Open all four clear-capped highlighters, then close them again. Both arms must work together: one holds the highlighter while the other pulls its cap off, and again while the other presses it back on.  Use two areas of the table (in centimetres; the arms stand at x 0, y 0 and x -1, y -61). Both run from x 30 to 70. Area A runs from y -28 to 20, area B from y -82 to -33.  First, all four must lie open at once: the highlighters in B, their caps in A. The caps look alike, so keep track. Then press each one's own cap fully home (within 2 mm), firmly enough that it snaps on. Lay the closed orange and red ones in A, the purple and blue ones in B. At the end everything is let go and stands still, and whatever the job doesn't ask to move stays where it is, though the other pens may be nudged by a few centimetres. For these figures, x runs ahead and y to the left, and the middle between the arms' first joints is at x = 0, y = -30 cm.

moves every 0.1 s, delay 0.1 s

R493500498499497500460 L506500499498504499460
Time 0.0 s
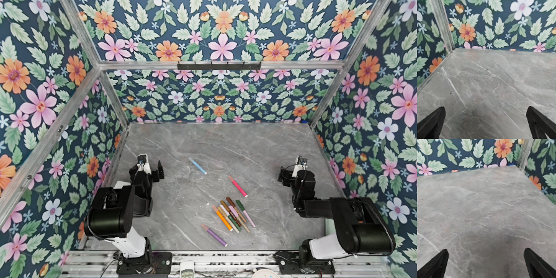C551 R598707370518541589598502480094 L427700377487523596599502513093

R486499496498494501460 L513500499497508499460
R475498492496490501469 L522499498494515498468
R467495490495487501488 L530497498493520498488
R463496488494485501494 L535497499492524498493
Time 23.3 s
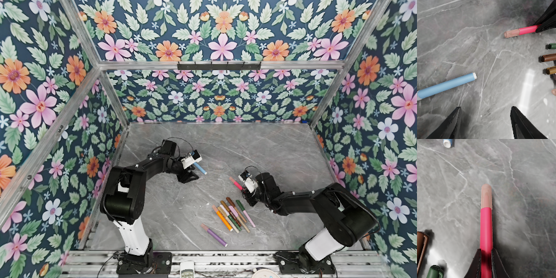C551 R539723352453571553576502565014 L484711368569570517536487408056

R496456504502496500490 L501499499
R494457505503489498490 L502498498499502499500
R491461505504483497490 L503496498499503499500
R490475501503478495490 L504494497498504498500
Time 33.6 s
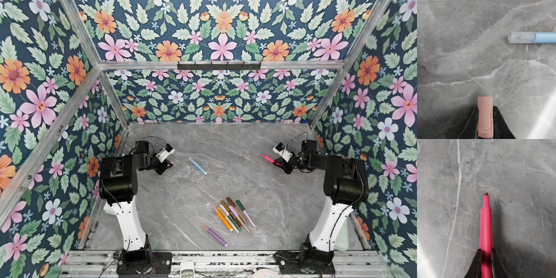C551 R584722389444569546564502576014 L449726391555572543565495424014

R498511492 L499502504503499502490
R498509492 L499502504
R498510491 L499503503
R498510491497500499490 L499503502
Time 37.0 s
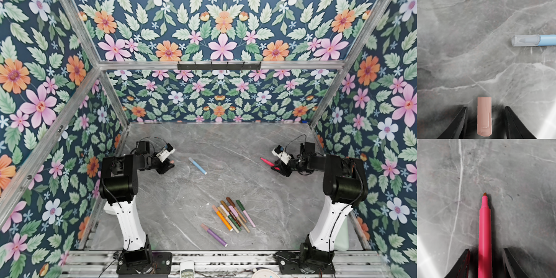C551 R584725387444571544565504576042 L449726392554571546565499424041

R497441504504500499500 L498473502
R485445505503501500500 L499472503502500500500
R473456503 L500471504
R462474499498502501500 L500469506504501500500
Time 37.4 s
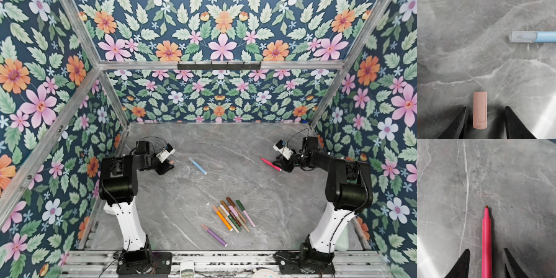C551 R581713388445570545564501577042 L448726390553573543566496425041

R458484498497503501500 L500468507504501499500
R474488499498504501500 L500468509505501499500
R475487501500505501500 L499464511507501499500
R472484504502506501500 L499459511509501499500
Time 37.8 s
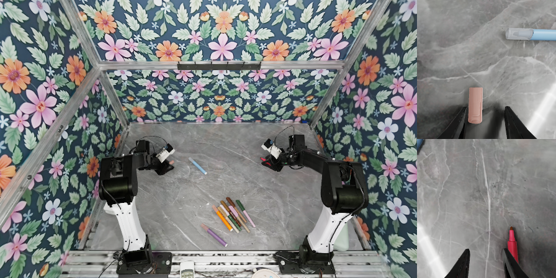C551 R568712386443572540562506578042 L448726388553575539566492425041

R479482506504506500500 L499459513510501500500
R470480506504505501500 L499456513511502499500
R469480508505505501500 L497455513511502499500
R478480509505505501500 L498459512510502499500
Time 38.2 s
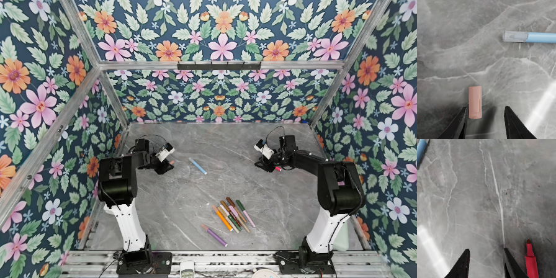C551 R559713385444573540564507576042 L448723388553575539566492425041

R473480507505505501500 L496458510510502499500
R470481508505506501500 L493457508511502499500
R478481508505506501500 L493459509511502499500
R471480508505505502500 L492458508511503498500
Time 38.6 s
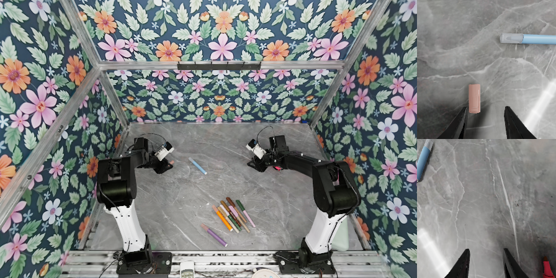C551 R549712385446574540565507575042 L448720387553576538566491425041

R469481509505505502500 L493459507511503497500
R477481511505505502500 L495461508511503497500
R470480511505505502500 L495460506512504497500
R467480514505506502500 L494459505512504496500
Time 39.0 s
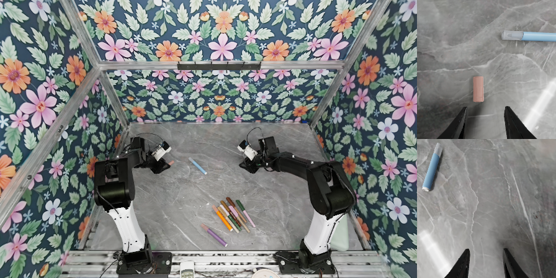C551 R540712383446574540566508575042 L445718386553576538566492425041

R474480516506505502500 L496460506512504496500
R468482515506505502500 L494461504512504496500
R466484515505506502500 L494462503511505496500
R474484517505506503500 L496463504511504496500
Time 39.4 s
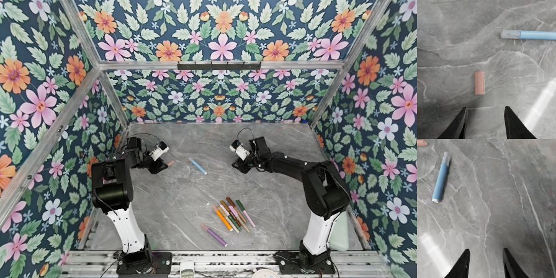C551 R530711383447574541567507573042 L443716385554575538565492425041

R467483515505505503500 L495463503511504496500
R465482515505505503500 L494462502512505496500
R473482517505505503500 L496463504512504497500
R467482513504505503500 L495464503512504497500
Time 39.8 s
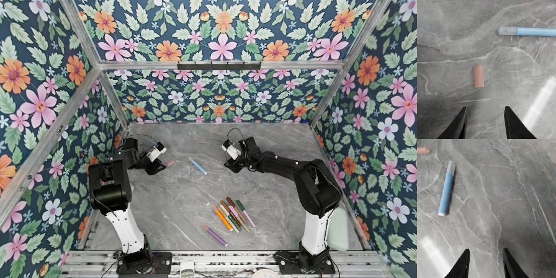C551 R520711383448574542569507572042 L440715383555574538564491424041

R465484512504505503500 L495465501511505497500
R472484513504505503500 L496466502511504496500
R467485510503505503500 L494467501511504496500
R465486510503506503500 L494467500511505496500
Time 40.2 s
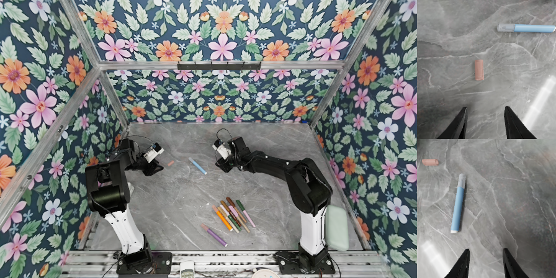C551 R510710384448574543569507572042 L438714381556574537563491423041

R472485512503505503500 L496467501511505497500
R468487509503505502500 L497471501511505498500
R469489508503505502500 L499473503511505498500
R472488510503505502500 L499474504511504498500
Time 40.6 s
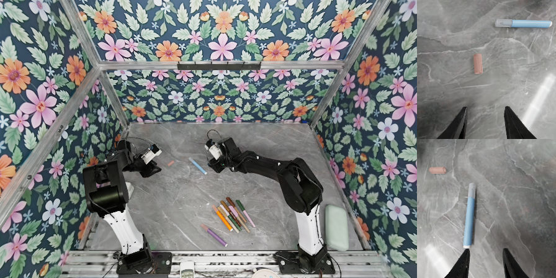C551 R501711384449574544571507571042 L436714379557574536562491422041

R475493506503504502500 L501476504510504498500
R480496506504504501500 L503479505509503499500
R483498508504504501500 L504481505509503499500
R484496509505504502500 L504482505508503499500
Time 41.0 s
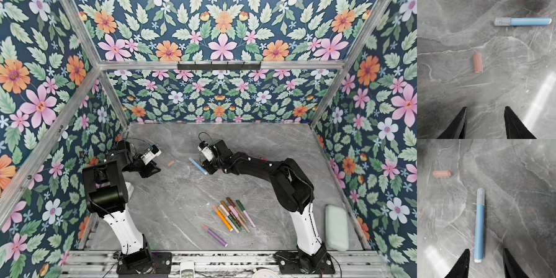C551 R494713383450575544571506570042 L435714378557574536561492421041

R485491510505504503500 L504482505508503499500
R487488511506504503500 L503482507509503499500
R488486512507503504500 L503483506508503499500
R489487512507503504500 L503484506508502500500
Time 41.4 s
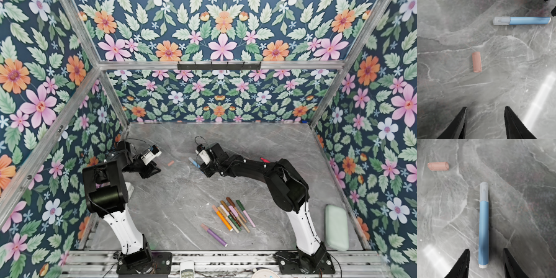C551 R492718381453576544572505569042 L435714378557574536560492421041

R489489512507502504500 L503485506508502500500
R490492510507502504500 L503486506508502500500
R491492510506502504500 L503484507508502500500
R492490509505502504500 L503483507508502500500
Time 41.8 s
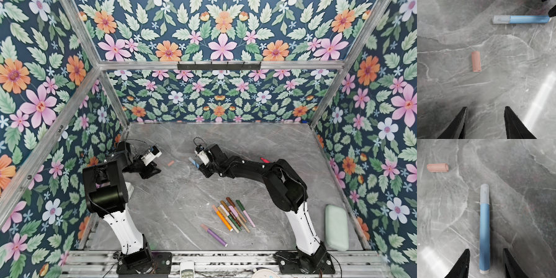C551 R490718382453575546572504569042 L436715378557574536560493420041

R494490508505502503500 L503483507507502500500
R495490508504502503500 L503483507507502500500
R495490508504502503500 L503483507507502500500
R495491508504502503500 L503483507507502499500
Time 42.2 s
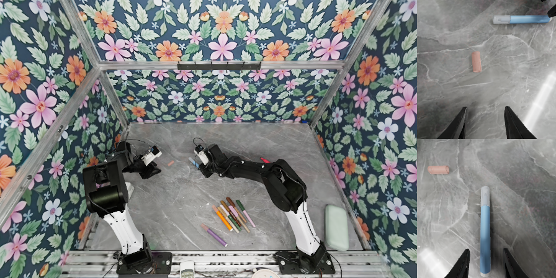C551 R490718382452575547573503569042 L436715378557574536560493420041

R495490508504502503500 L502483507507502499500
R495491507504502503500 L502483507507502499500
R495491508504502503500 L502483507507502499500
R495491507504502503500 L502483507507502499500
R495491507504502503500 L502483507507502499500
R495491507504502503500 L502483507507502499500
R495491507504502503500 L502483507507502499500
R495491507504502503500 L502484506506501499500
R496492506503501502500 L501488505505501499500
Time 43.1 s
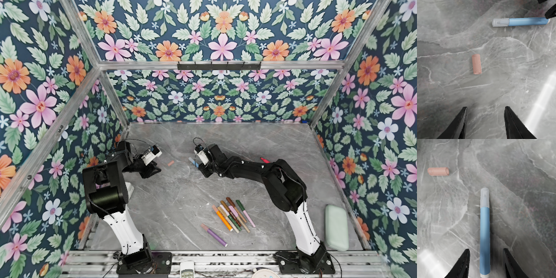C551 R490718383452574548573503568042 L436714378557573538559495419041

R497494505 L501492504503501499500
R498495504 L501494503
R498495503 L501495503
R498495503 L501495503
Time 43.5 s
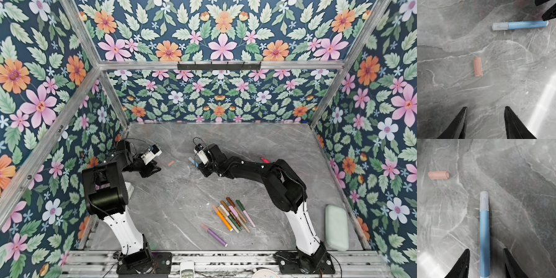C551 R489717383452573549573503568042 L436712379558572539558497419041

R497495503 L501495503
R498495503 L501495503
R497495503 L501495503
R497495503 L500495503
R497495503 L500496502
R497495503 L500498501
R497494503
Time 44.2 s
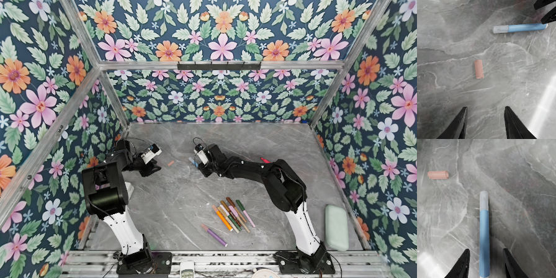C551 R489717383452573549573503568042 L436711380558571539558497419041

R497494503
R496499503501499501493
R495505503502498501493
R494510503
R495511502
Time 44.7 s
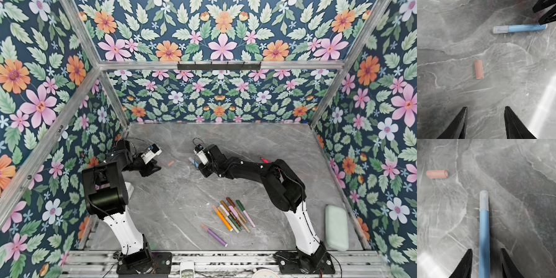C551 R489719384452573549573503568036 L436711380558571539558497419041

R496509501
R497507500
R498507499
R499509498
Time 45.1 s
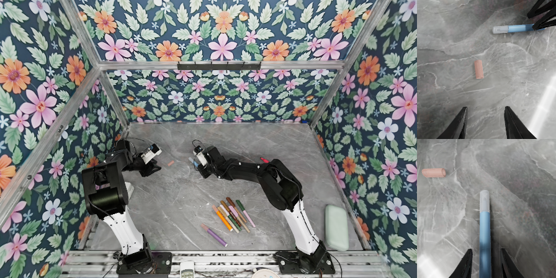C551 R488721384451572550573503568036 L436711380558571539558497419041

R500512497
R501514497
R502512496
R502509497
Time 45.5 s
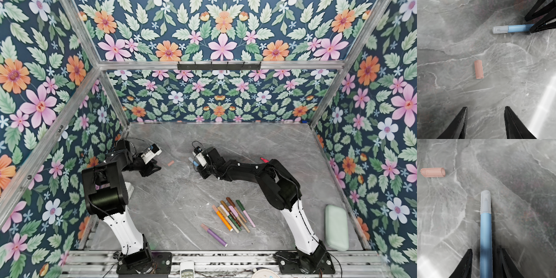C551 R487723385450571550573503568036 L436711380558571539558497419041

R502506497
R502504497
R502505497
R502505497
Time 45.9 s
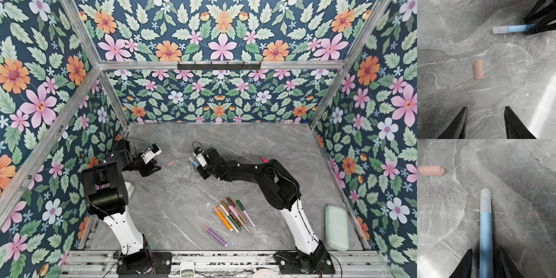C551 R487724384450571550573503568036 L436711380558571539558497419041

R503505496
R503505496
R502505496
R502505497
R502505497
R502505497
R502505497
R502505497
R502505497
R503505497
R502504497
R501502498
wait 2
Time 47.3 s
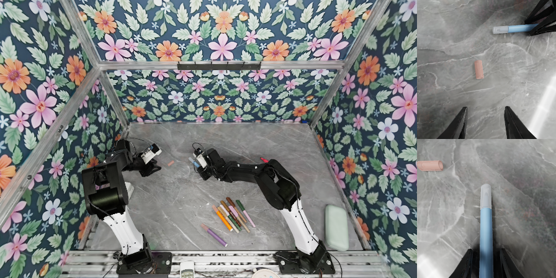C551 R487725384451572550573502569036 L436711380558571539558497419041

R500500500500499499465 L500500500500500500515
R500500499500499499465 L500500500500500500515
R500500500500499499487 L500500500500500500508
R500500500500500500487
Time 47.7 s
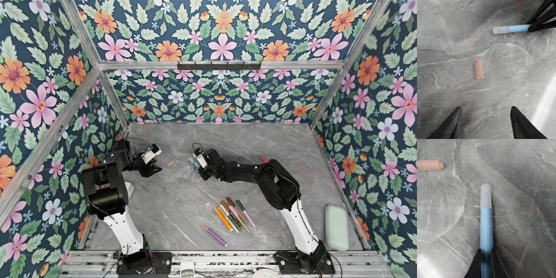C551 R487725384451572550572502569014 L436711380558571539558497419055

R500500500500500500487
hold
R499485501501500501490 L507498498500501500500
R498470501502500502490 L513497496499503499500
R498460502503500503490 L517496494498504499500
R500449501503499502490 L528496489496507497500
